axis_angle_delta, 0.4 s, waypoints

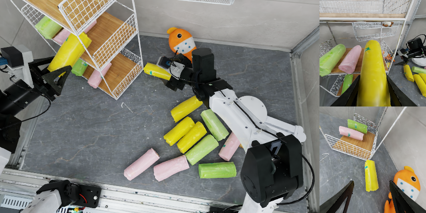R 499 23 129, 44 73 -52, 89 -30 34, 76. L 367 305 308, 87 -48 -15, -48 -88 0, 46. Camera 150 -3 723, 31 5 -95, 15 -99 0

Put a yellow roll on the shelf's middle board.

right position: 2.5 3.1 -5.1; rotation: -0.35 -0.40 0.85 9.1; gripper: 7.5
left position: 6.3 -2.7 -0.4; rotation: 0.02 -0.98 0.19 2.5; gripper: 4.2
